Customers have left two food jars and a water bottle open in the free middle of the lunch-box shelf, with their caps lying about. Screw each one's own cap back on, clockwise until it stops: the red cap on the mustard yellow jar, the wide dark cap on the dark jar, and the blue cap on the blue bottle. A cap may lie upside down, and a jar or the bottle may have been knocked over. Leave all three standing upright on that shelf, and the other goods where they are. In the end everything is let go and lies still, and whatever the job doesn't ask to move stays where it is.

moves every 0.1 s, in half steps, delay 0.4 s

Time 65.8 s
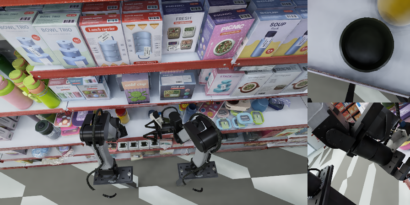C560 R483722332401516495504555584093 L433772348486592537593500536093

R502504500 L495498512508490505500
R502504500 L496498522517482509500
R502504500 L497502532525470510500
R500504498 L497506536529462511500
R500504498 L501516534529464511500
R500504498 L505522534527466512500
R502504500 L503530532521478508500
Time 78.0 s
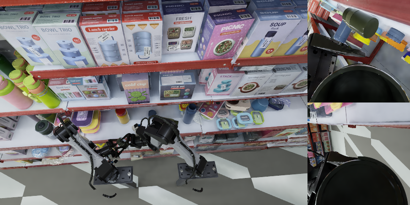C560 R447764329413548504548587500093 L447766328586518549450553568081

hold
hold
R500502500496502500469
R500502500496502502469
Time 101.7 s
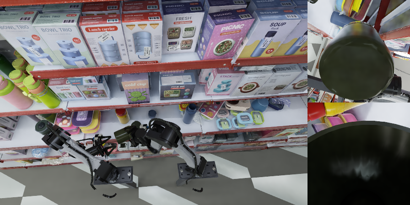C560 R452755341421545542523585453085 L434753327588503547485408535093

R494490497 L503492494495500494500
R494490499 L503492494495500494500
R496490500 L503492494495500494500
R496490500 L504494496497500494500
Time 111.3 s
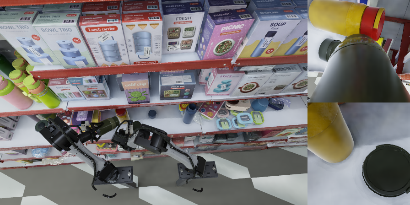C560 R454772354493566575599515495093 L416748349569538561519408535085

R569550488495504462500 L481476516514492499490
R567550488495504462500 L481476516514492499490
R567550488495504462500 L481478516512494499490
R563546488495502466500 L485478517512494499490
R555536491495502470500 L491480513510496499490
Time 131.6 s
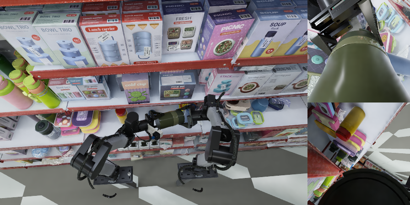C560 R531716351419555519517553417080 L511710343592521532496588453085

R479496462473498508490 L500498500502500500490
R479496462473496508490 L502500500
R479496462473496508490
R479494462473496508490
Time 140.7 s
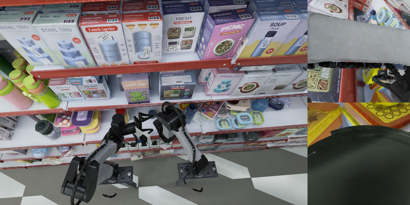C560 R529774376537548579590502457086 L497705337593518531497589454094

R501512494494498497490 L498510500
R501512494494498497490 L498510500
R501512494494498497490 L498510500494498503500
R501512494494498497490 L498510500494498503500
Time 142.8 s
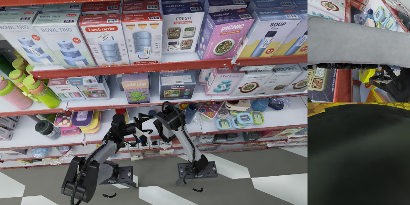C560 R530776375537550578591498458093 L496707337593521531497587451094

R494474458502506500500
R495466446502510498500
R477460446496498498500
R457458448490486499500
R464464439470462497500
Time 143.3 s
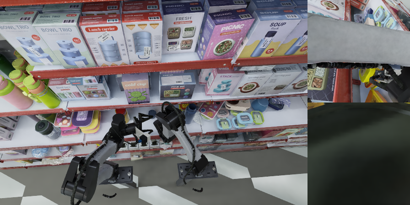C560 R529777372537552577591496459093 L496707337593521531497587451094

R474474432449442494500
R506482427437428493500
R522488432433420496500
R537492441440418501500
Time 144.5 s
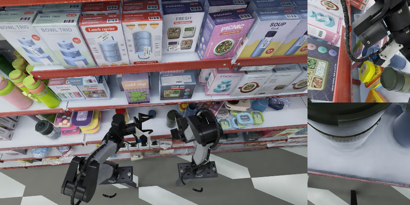C560 R543768349490589544595496530093 L496707337593521531497587451094

R532446521536450539500
R523448512540452543500
R519446506544454544500
R523440512558460547500
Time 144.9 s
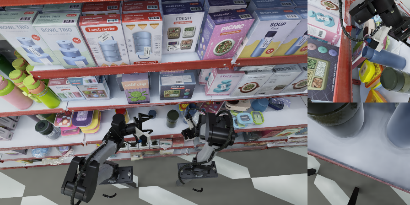C560 R557763351469585542588509547093 L496707337593521531497587451094

R530434517568466548500
R534436523576476547500
R537436529585484549500
R538474543578494545500
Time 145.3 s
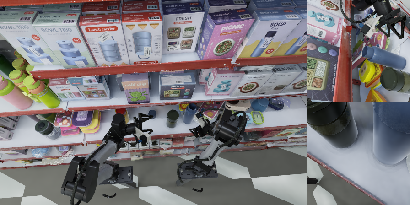C560 R568759355448569550577513562093 L496707337593521531497587451094

R543510554568504542500
R514506547547506532500
R489484535530506521500
R478460528521504514500
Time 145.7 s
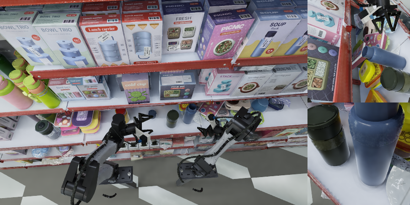C560 R577757359434542562570505571093 L496707337593521531497587451094

R479460530515502509500
R489460531513500507500
R491462529512500505500
R488466523511498507500
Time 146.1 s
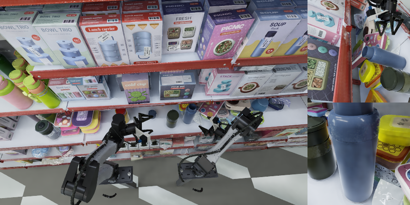C560 R579763364431520570572502570093 L496707337593521531497587451094

R481468514507498507500
R487468513507498507500
R491468511507498507500
R495468510508498505500
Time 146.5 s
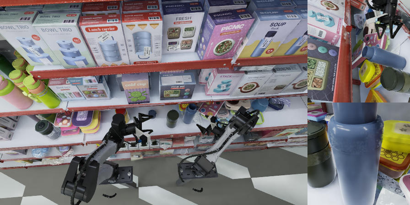C560 R577762367432519571572500569093 L496707337593521531497587451094

R493468509508496505500
R490470505507496505500
R490470505507496505500
R490470505507496505500
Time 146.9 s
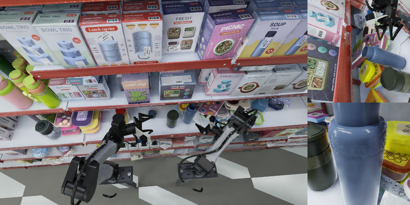C560 R575762367432518571572501569093 L496707337593521531497587451094

R490470505507496505500
R490470503507496505500
R492470503507496505500
R492470503507496505500
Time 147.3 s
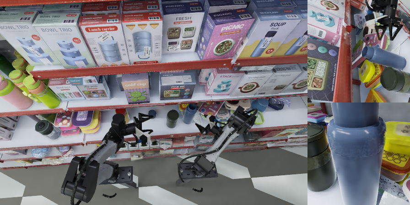C560 R575762368432518571572502569093 L496707337593521531497587451094

R492470505507496505500
R492470505507496505500
R492470505507496505500
R492470505507496505500
R492470505507496505500
R492470505507496505500
R492470505507496505500
R492470505507496505500
R494472503507498505500
R494482501505498506500
R496492498
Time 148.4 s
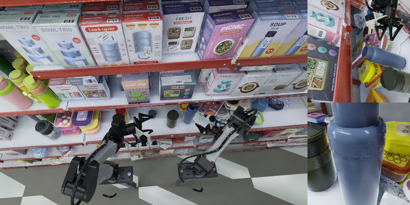C560 R575762368432518571572501569093 L496707337593521531497587451094

hold
hold
hold
hold
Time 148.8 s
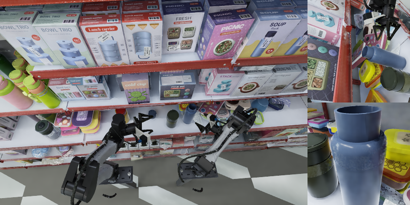C560 R574759368430515570571501570093 L496707337593521531497587451094

R500500502
R498500504
R499500510500502498500
R499498512
R497500512
R499500514
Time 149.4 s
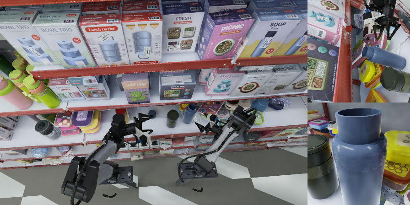C560 R574758368430514570571501570093 L496707337593521531497587451094

R497502514
R495504514
R495506514500504496500
R495510514500504496500
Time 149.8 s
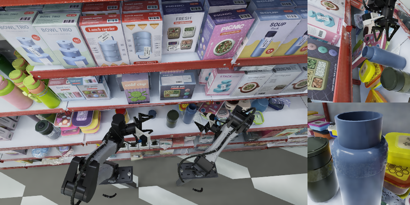C560 R573757369430513570571502571093 L496707337593521531497587451094

R495514514498506496500
R493520515496506496500
R491522515496508496500
R492522519496508496500
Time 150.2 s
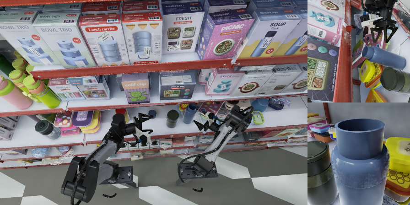C560 R571755371429512569570500571093 L496707337593521531497587451094

R492522521496508496500
R492520525496510496500
R490518527496510496500
R489520531496512496500
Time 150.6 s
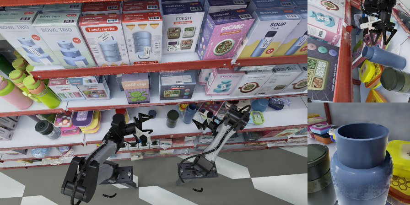C560 R569756373429512569570500572093 L496707337593521531497587451094

R481522536496512496500
R477526540496510498500
R479524536498508496500
R485522531500508496500
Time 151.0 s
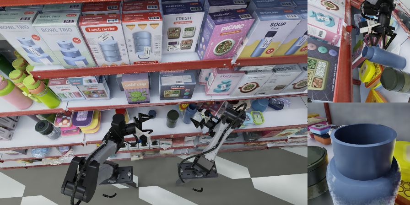C560 R565756376428512568569501572093 L496707337593521531497587451094

R498516520500510496500
R507516515500510496500
R513516511500512496461
R513516509502510496461
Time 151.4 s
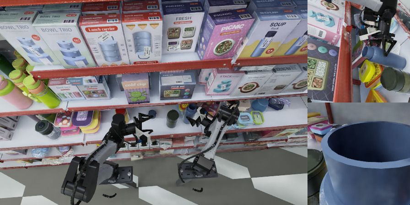C560 R559758380427513567568503574093 L496707337593521531497587451094

R511516507500510496479
R510516505500510496479
R510516505500508496479
R513508493500508496490 L502506502488498495500
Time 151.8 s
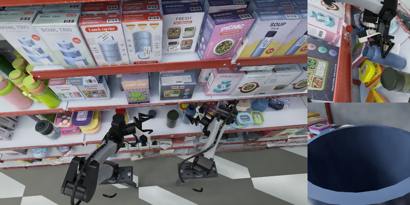C560 R558758381427513567568503573076 L496707337593521531497587451094

R518500478500506496490 L502514504473496492500
R519492462498506496490 L507530509444492485500
R522482454498504498490 L509542511422488477500
R523462460509500493490 L513556511407486474500
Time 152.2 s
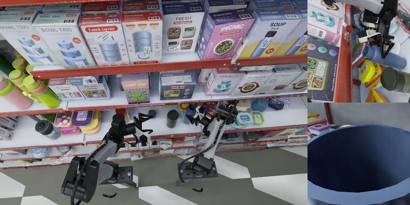C560 R558758381427513568568503573076 L496707337593521531497587451094

R521444468525494488490 L515560509401486473500
R502436458535486487490 L516566505397486473500
R481438441539480489490 L518566502395486473500
R459454423507486511490 L516566501395486475500
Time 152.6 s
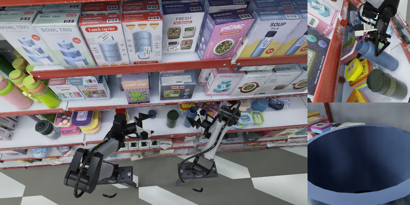C560 R560758375429515569570507571076 L497713339593523530504572430094

R448464416479492530490 L516562501395486475500
R456472438453504540490 L514560499404486478500
R471478462439510541490 L512562497410486480500
R487492487431518540490 L516552499432488484500
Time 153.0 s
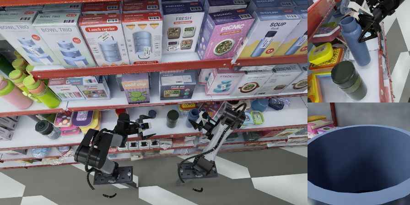C560 R559751368426511567567500574076 L498726342592528526519526405094

R496508500423522539490 L520544504451490488500
R496528500413528540490 L526526498471496492500
R498538500407532540490 L531514491484502495500
R500542496401536541490 L523508488490502497500
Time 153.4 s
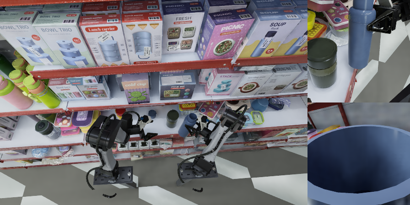C560 R552746357425512565564534568076 L499739344593532520529473408094

R503544494399538539490 L511508491494502499500
R505548490397544537490 L503510494
R503550486393548538490 L501510492
R504550482391552534490 L501510490
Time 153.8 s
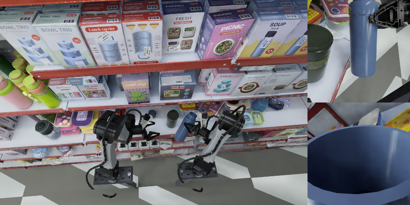C560 R550749357429526565560570539076 L503742344594531517528462412094

R506548477388556532490 L501510490
R510542475390560526490 L501510490
R509538471389564522490 L501510490
R505528467393566517490 L501508490
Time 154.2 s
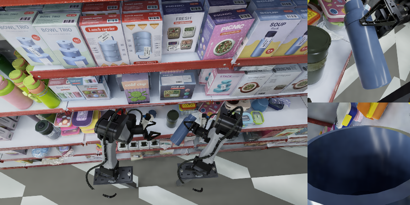C560 R549754354434546560548587487076 L504742344594530517528461412094

R505520467397568511490 L501508490
R500506480414562506490 L501508490
R499494490432554500490 L501508490
R494486505456540498490 L501508490
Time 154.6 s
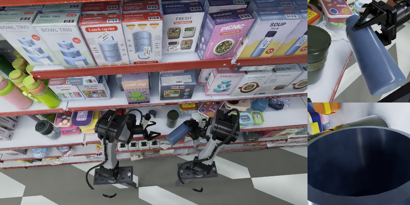C560 R548759351442566547528571435076 L504742344594530517528461412094

R493482515474526496490 L501508490
R502488518486518495490 L499508492
R507492515493512495490 L499508492
R513496515497508494490 L499508492
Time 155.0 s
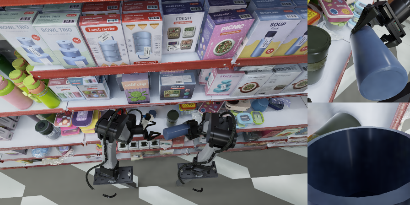C560 R545757349449579533509543410076 L504742344594530517528461412094

R513494515501506494490 L499508492
R512492517503504494490 L499506492
R512492519505502493490 L499506492
R510492519505502493490 L499506492
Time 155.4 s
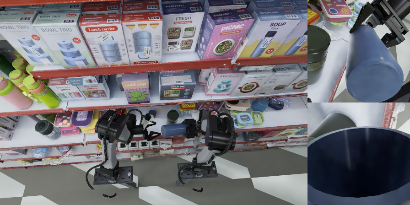C560 R544757349450582530504536407076 L504742344594530517528461412094

R510492519506502495490 L499506492
R510492519506502495490 L499506492
R510492519506502495490 L499506492
R510492519506502495490 L497506494
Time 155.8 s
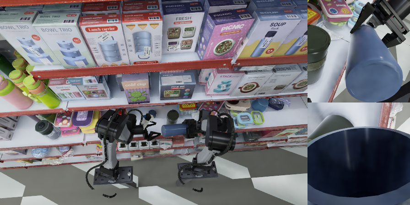C560 R544757349451582529503535406076 L504742344594530516528461412094

R510492519506502495490 L497506494
R510492519506500495490 L498504496
R510492519506500495490 L498504496
R510494517506500495490 L498504496
R509494515504502496490 L498504496
R509496513504502496490 L498504496
R509496513504502496490 L498504498
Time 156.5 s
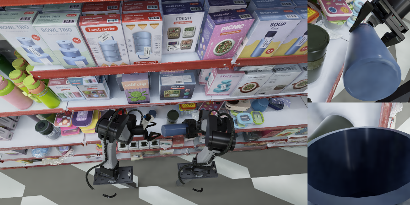C560 R544757349451582529503535406076 L504743343594530516528460413094

R509496513506500495490 L498504498
R509494513506500495490
R509494513506500495490
R509496513504502496490
R507496513504502496490
R509496513504502496490
R507494513506500495490
R507494513506500495490
R507494513506500495490 L510504497500498500500
R507496513504500496490 L518508496502496500500
R507496513504500496490 L534516493502494502500
R507496513 L542518496502494502500
R505496512 L549516504500496502500
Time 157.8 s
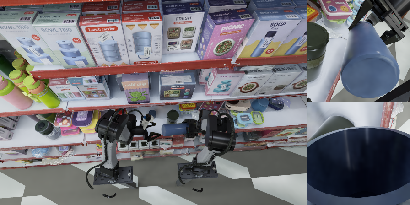C560 R544757350452582530503535406076 L504743343594531516528460413094

R505496510 L549514512498496502500
R505496510 L554498525
R505496510 L557486531506498497500
R505496510 L547480528506500495500
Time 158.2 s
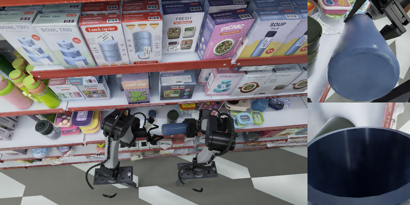C560 R545756350452582530503536407076 L509749339593534515529458414094

R505496510 L536480521506500495500
R505496508 L519490512
R503498506 L513496507
L509496507
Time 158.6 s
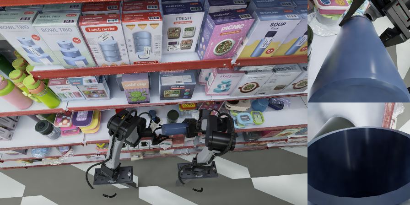C560 R545756350452583530503535407076 L518748342593533515529460413094

L509496509
L509496507
L509494507
L509496507
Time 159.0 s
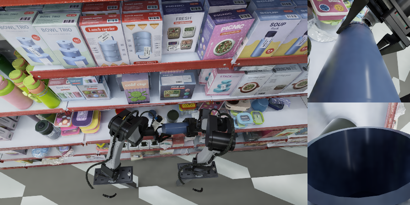C560 R545756351453583531503536407076 L519747343593532516529460413094

L507496507
L507496507
L507496507
L507496507
L509496507
L507496505
L504498502
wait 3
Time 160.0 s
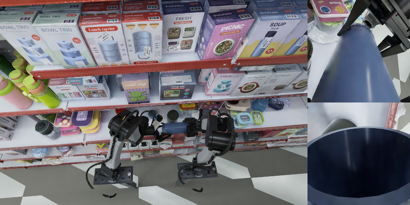C560 R545756351453583531503536407076 L520747344593532516529460413094

L502498500500500500461
L502498502500500500461
L502498500500502498480
L502496498500502498480
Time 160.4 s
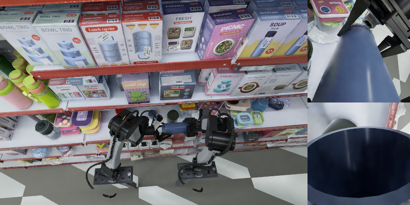C560 R545756351453583531503536407076 L520747344593532516529460413094

L502496498500502498480
L502496498
R502500502502502500518 L502496498
R502500502502502500518 L504496498
R502500500502502500515 L504496498
R499502494 L504488502506504495490
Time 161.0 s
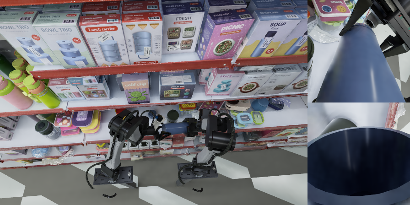C560 R545756351453583531504537407076 L520747344593533517530460413075

R501504494 L506484501506504495490
R501504494 L506484499506504495490
R506492481494498501500 L506484499506504495490
R511480469492498501500 L506484499508504495490
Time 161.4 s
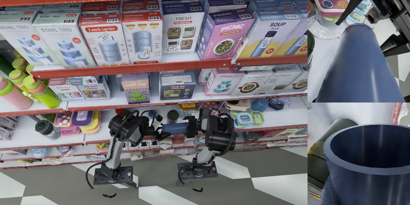C560 R545756352453582532503538408093 L520749344592535517531458415075

R518464456490496503500 L506482499508504495490
R523458444486494503500 L506480501507506493490
R530454453490496501500 L508480501509506493490
R533456461494496497500 L508476501511506493490
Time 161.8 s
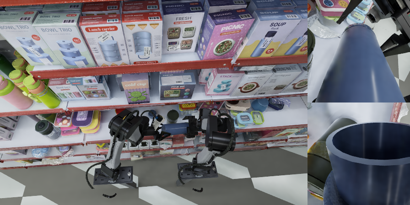C560 R545754351453582532504538408093 L519749344592535517532457415075

R517474466493492495500 L508474503511506491490
R501490468493488495500 L508474503511506491490
R498506474493490493500 L503488490502506496490
R507512483495494490500 L498502476492506499490
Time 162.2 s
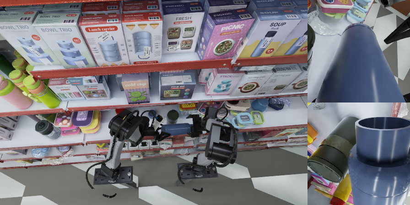C560 R551746350454582535503541409093 L519750343592537516532456416075

R506520503506488475500 L479534444469502513490
R506526522515482463500 L460562415448498523490
R467544537527464447500 L433586401433488536490
R437562542533450437500 L414590407430478544490
